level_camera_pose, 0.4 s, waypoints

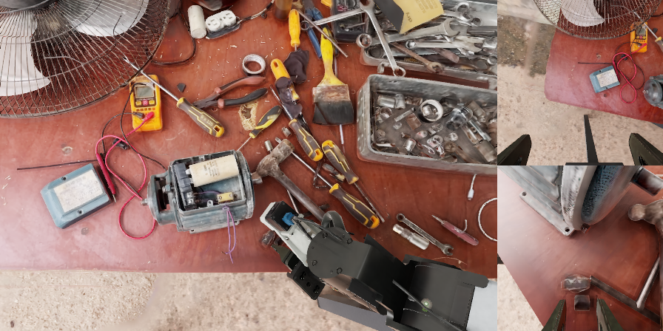R 113 539 42, -47 81 35, 60 1 80, 29. L -299 267 26, -9 90 44, 98 0 19, 92. Camera 573, 10 95 30, 99 -10 0
R528635260453581535560501580029 L425567257491590544598500519092

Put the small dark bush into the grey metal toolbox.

R529640260456583534561500579030
